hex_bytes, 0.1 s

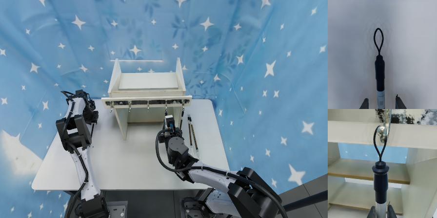R 15 613 447, -17 0 98, 98 -3 17, 11. L -436 835 596, -2 99 13, 99 1 11, 28. Camera 849, 0 76 65, 100 -1 0

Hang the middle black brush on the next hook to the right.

7F6802817800800800FFF800800800800800800B1D
